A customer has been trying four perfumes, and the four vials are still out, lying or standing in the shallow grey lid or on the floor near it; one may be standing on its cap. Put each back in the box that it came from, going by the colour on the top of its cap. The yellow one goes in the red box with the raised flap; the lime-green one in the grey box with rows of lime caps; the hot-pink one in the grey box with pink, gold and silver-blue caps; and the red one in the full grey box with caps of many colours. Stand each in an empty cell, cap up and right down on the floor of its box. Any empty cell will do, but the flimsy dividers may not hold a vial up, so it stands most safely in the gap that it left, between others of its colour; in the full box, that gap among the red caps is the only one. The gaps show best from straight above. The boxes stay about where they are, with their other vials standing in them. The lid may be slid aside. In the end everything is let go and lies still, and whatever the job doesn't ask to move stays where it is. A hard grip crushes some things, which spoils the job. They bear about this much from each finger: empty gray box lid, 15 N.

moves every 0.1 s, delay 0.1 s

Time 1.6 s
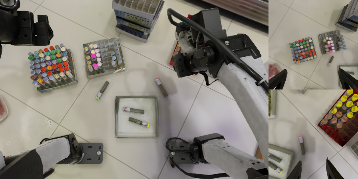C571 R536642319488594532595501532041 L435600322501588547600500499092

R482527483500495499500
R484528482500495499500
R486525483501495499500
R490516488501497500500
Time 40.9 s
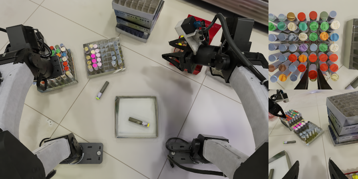C571 R524630329419543541550512586050 L427655321490593536596500527014

L500500500500500500527
L500500500500500500516
hold
hold
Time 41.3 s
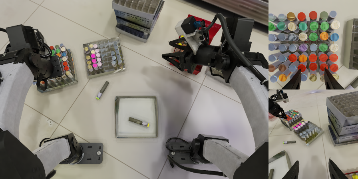C571 R524630329419543541550512586050 L427655321490593535596500527039

hold
L500488502
L499477504
L507466508501505501500
L515459513503510502500
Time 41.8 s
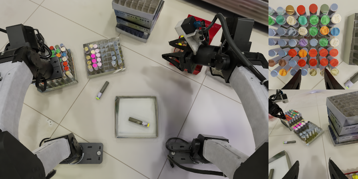C571 R524630329419543541550512586050 L428653319491595531596500527039

L525470511502517502500
L531480510502522502500
L535488508502524502500
L536491506501525502500
